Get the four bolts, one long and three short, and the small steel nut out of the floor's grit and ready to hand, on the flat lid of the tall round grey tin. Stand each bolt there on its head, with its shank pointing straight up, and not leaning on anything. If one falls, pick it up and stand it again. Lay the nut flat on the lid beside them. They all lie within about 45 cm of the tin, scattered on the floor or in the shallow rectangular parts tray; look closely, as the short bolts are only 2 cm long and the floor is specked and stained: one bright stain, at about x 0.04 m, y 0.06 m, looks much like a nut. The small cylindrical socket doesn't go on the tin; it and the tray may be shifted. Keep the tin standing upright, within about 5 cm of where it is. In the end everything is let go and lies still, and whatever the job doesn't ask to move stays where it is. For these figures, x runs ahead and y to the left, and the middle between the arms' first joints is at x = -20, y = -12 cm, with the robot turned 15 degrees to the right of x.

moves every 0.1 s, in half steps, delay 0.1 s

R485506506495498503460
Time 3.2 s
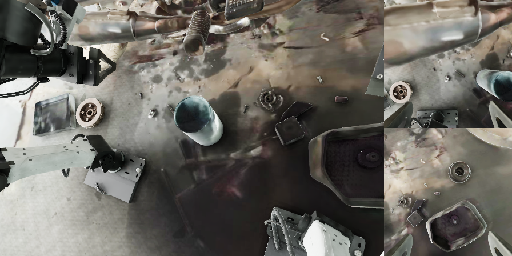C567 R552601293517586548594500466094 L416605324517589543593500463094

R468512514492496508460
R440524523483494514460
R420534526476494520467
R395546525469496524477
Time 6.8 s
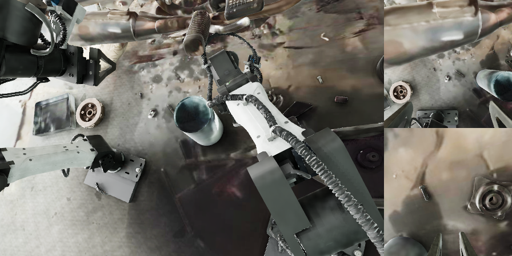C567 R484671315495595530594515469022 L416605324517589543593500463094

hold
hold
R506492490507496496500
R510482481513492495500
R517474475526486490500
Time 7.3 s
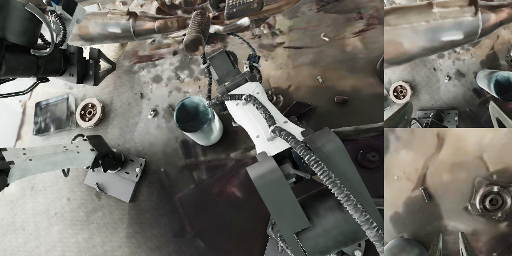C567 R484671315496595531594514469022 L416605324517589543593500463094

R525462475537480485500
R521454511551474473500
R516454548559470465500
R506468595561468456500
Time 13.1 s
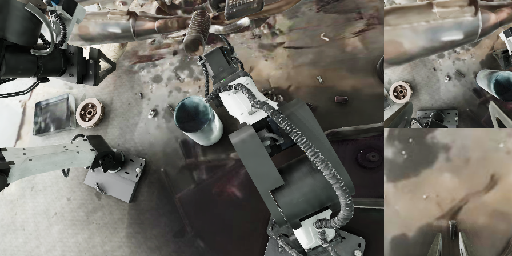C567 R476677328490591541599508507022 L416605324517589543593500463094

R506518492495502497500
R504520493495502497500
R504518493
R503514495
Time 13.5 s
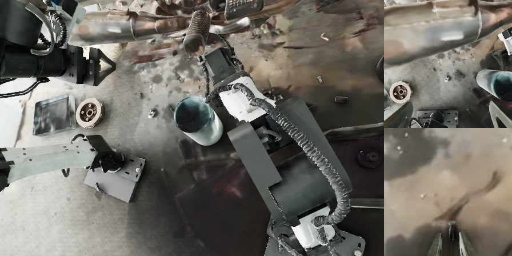C567 R477679327490591540599507507022 L416605324517589543593500463094

R500500500500500500500
hold
R500498500
hold
R500498500500500500478
R500498500500500500478
R500498500500500500493
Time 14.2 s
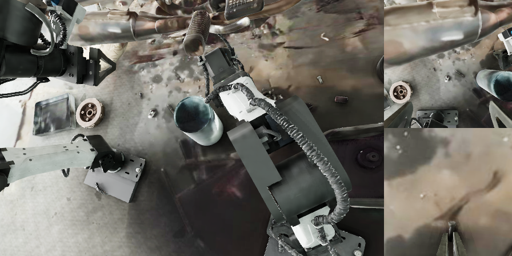C567 R477679327490591540599508507004 L416605324517589543593500463094

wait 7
R508486498502502493497
R515476494503502485497
R532464486505502470497
R549454480510504454497
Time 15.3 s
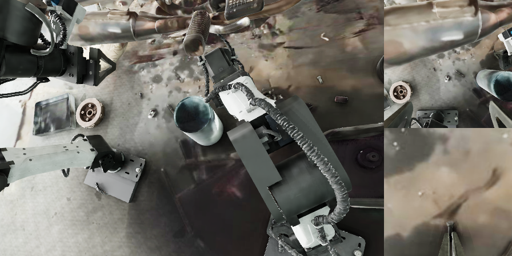C567 R478679326494592538600504506004 L416605324517589543593500463094

R565436472514502439497
R575420470519500425497
R583406470523496416497
R589400468522494412497
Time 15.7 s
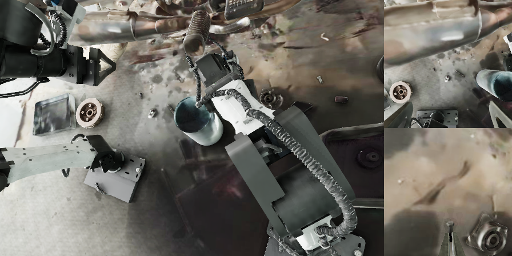C567 R486673322519589542597476506004 L416605324517589543593500463094

R585392467524492410497
R583384468523490408497
R573374468521484407497
R564368468518480405497
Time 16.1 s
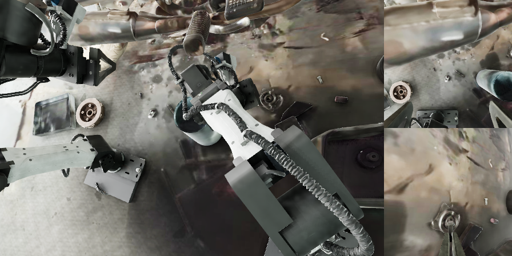C567 R493662319543574551584446507004 L416605324517589543593500463094

R539366474506470412497
R518368481494462417497
R482392492479454439497
R455416501468448460497
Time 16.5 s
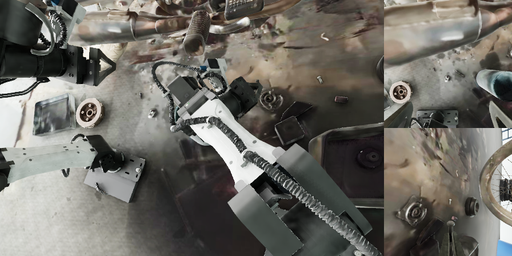C567 R495647317557556560555420522004 L416605324517589543593500463094

R433440494460442473497
R420460482454438478497
R420466458455438468497
R424464442463440456497
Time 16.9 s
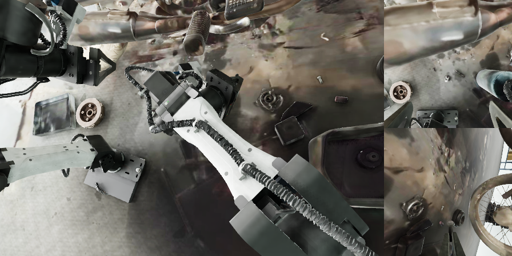C567 R483639316545563564538422550004 L416605324517589543593500463094

R441460436469442442497
R456458437475444432497
R472456451477446429497
R479456466477446429497
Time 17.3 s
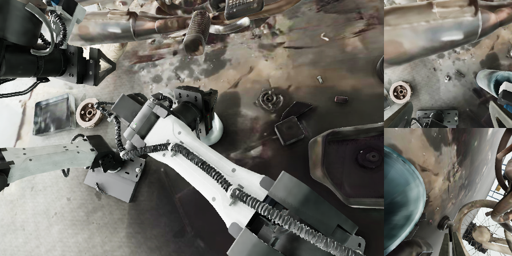C567 R472634307538563567508425566004 L416605324517589543593500463094

R482462478474446428497
R481468482474446428497
R481482480475446424497
R478492477476448419497
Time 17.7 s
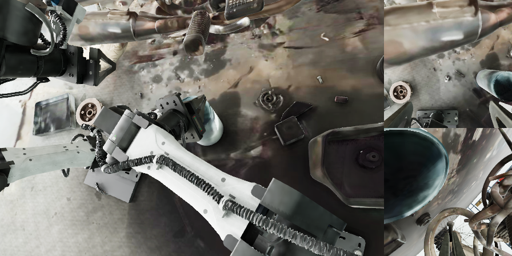C567 R467630303536563569466440572004 L416605324517589543593500463094

R479500474484452415497
R477504475491454412497
R484502475498460414497
R487496479503462419497
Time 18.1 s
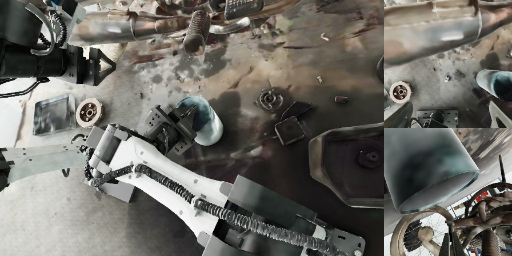C567 R462633298541556572434464566004 L416605324517589543593500463094

R489488482507468428497
R492484485511470436497
R495486489512476446497
R496490493511480452497
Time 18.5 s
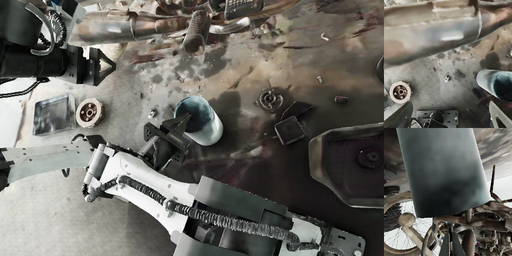C567 R459634296543547577420480557004 L416605324517589543593500463094

R501488496511484462497
R504486499509488469497
R506484499508490473497
R508486498507490476497
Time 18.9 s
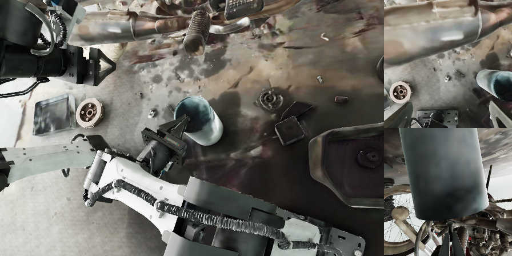C567 R458634296544542580417485553004 L416605324517589543593500463094

R508486498507490476497
R508488498507490476497
R507488496507492478497
R507488496507492478497
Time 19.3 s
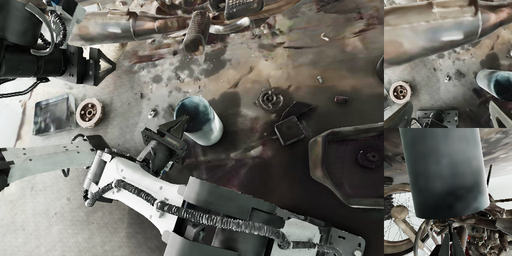C567 R459634296544541580416486553004 L416605324517589543593500463094

R507488496505492478497
R507488496505492478497
R505488497505492478497
R505488497505492478497
R505488497505492478497
R505488497505492478497
R505488497505492478497
R506490499506492482497
R506490499506494484497
R506492499504494485497
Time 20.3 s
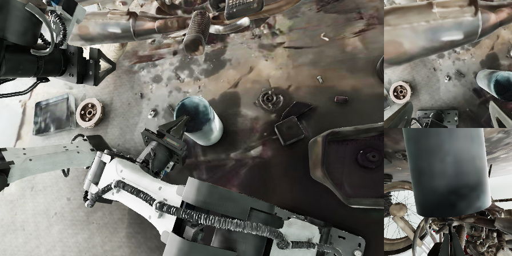C567 R459633295544540581416488552004 L416605324517589543593500463094

R506492499504494485497
R506492499504494485497
R506492499504494485497
R506492499504494485497
R506492499504494485497
R506492499504494485497
R506494499504494485497
R505496497503496487497
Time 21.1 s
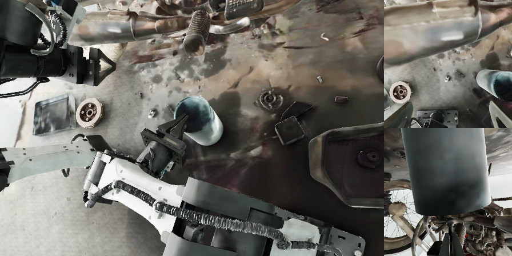C567 R459633296544538581415488551004 L416605324517589543593500463094

R505498497502496489497
R506500499500498490497
R506502499500498492497
R506502499500498492497
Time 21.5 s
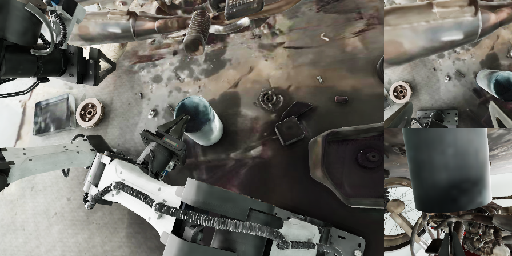C567 R459632296544536582414490550004 L416605324517589543593500463094

R502508500499498494497
R498512500498498499497
R494518499496496501497
R490520500
R490524500497496505497
R492526500497496503497
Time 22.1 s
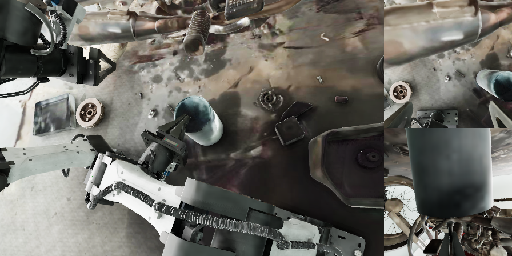C567 R459633296544536582413492549004 L416605324517589543593500463094

R494526499496496501497
R494524499
R494524499496498501497
R494526499
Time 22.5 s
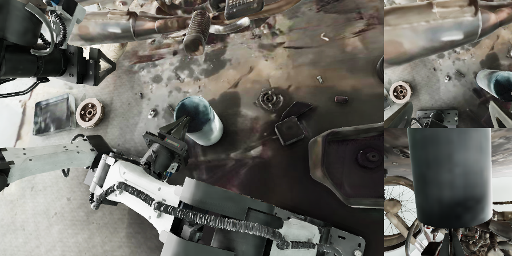C567 R459636296543537583412495548004 L416605324517589543593500463094

R494526499496498499497
R496528499
R496530499496500499497
R496530499496500499497
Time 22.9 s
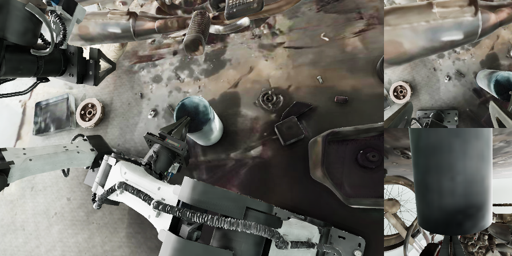C567 R458637296543537583412497547004 L416605324517589543593500463094

R494530499
R496528499496500499497
R496528499
R496530499495500497497
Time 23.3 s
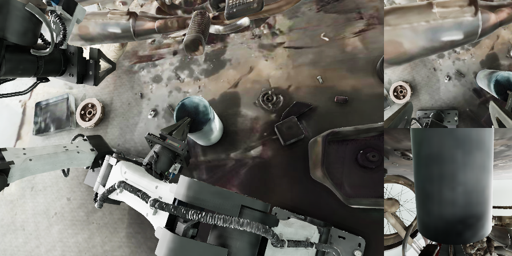C567 R458639296544536582412499547004 L416605324517589543593500463094

R500500500500500500497
hold
hold
hold
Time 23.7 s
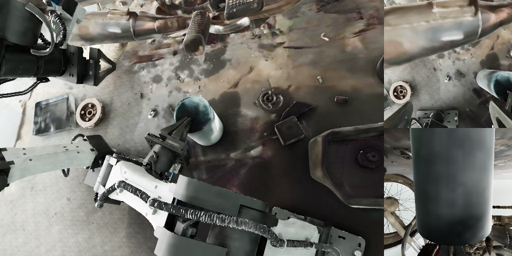C567 R458639296544535583412500547004 L416605324517589543593500463094

R500502500498500500519
R500502500498500500519
R500502500498500500514
hold
hold
